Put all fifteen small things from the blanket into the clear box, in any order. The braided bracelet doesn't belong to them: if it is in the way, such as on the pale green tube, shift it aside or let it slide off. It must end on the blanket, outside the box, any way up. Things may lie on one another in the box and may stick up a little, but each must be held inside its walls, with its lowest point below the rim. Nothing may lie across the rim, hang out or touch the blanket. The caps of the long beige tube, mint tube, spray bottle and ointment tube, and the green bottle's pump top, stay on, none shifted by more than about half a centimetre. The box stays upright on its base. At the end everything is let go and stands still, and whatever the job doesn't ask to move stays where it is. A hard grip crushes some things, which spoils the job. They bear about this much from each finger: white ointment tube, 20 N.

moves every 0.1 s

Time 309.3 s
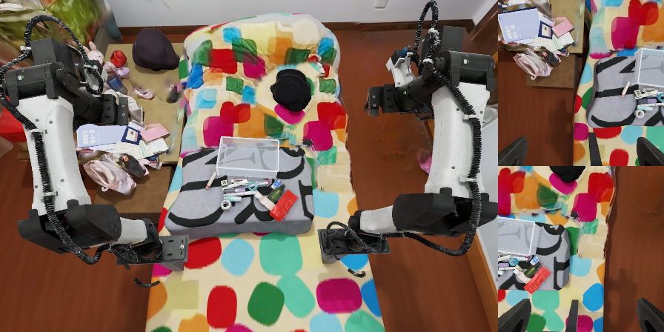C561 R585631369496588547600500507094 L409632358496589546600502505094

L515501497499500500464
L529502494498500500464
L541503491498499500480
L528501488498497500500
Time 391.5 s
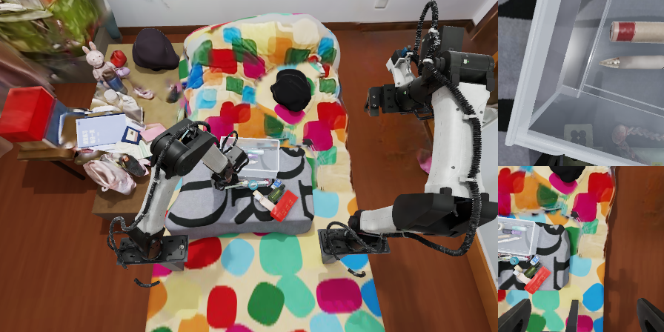C561 R585631369496588547600500507094 L473743366492596528597501523036

L500504500
hold
L501499502
hold
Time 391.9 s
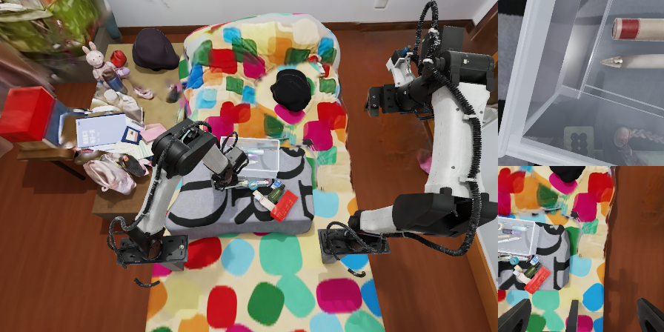C561 R585631369496588547600500507094 L473744366492596528597501523036

hold
L501500501501500500476
L501500501501500500476
L501500501501500500486
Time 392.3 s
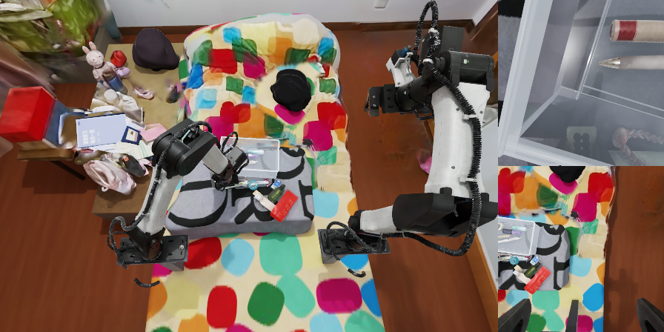C561 R585631369496588547600500507094 L473744367492595529597501523023

L500500500500499500489
L500500499500499500489
L499500499500500500489
L500490501
L501480503
L502460503
L503439504
L504422507501501499490
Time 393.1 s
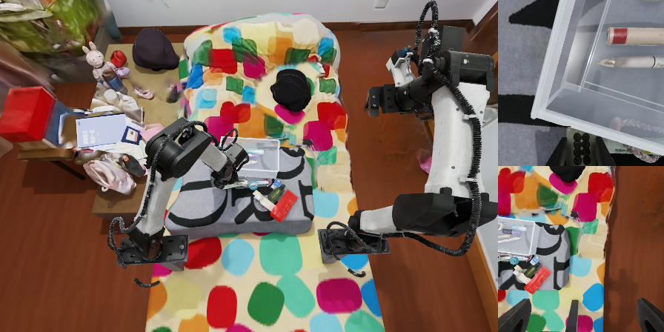C561 R585631369496588547600500507094 L473736367492595529597501522023

L503418506500503499490
L503430516496507500490
L502441526493512501490
L503466534492514500490
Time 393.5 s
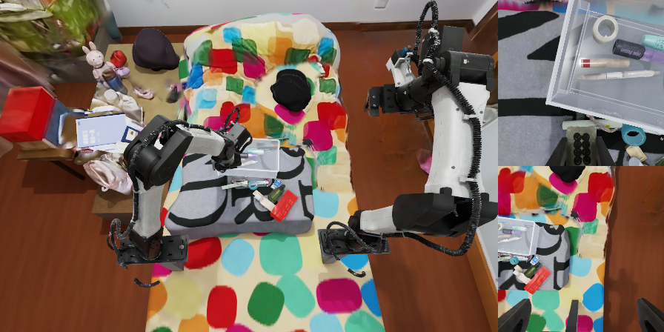C561 R585631369496588547600500507094 L477716375496595532599499517023

L500486535491514500490
L500504527490514501490
L500525516488515502490
L502533511489515500490
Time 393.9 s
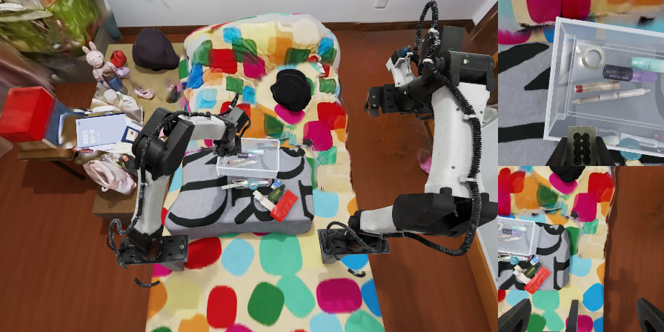C561 R585631369496588547600500507094 L477718386497596527600502506023

L503532511491514498490
L503529509494511497490
L504523508496508496490
L507517510499506495490
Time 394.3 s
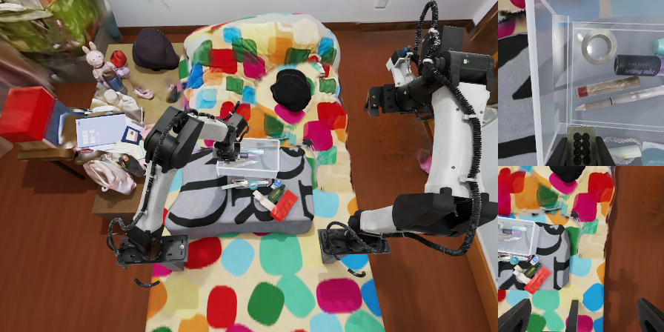C561 R585631369496588547600500507094 L476730385496598519600505496023

L508513511501504495490
L508510512501503495490
L507507512501502494490
L507506511501502495490
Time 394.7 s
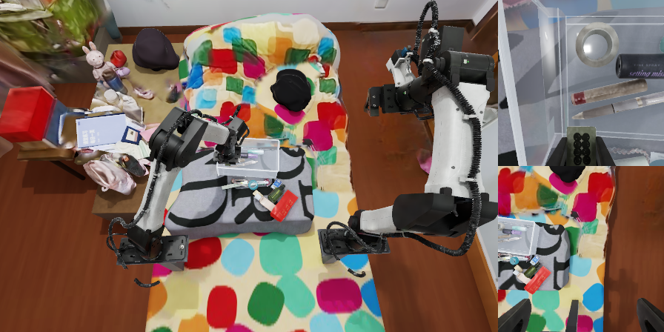C561 R585631369496588547600500507094 L476735385496598518600505494023

L508504511501502495490
L508504510501501495490
L509504509501501495490
L509503509501501495490
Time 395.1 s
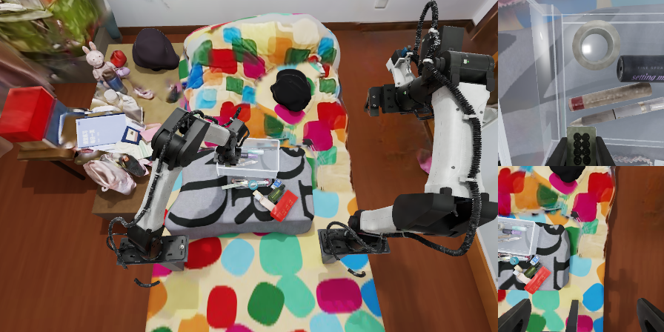C561 R585631369496588547600500507094 L476737385496598519600505494023

L509500508501501495490
L508498508501501495490
L508497508501501495490
L508497507500501495490
